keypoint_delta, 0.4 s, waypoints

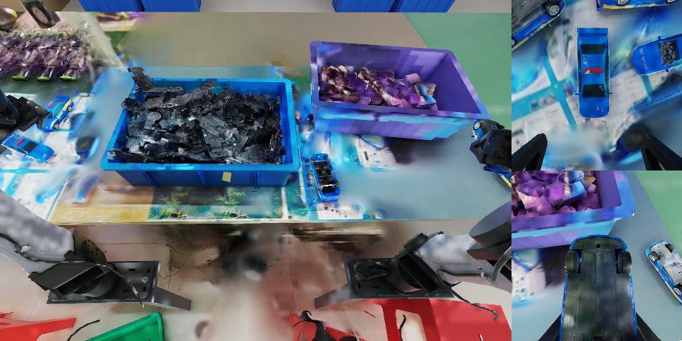R 511 409 325, 16 72 67, 97 1 -24, 49. L -574 459 394, -37 91 17, 38 -2 93, 91. Camera 556, 1 84 54, 100 -1 0

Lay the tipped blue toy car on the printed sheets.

R359470526525524463440528482 L567476458568451562480490619
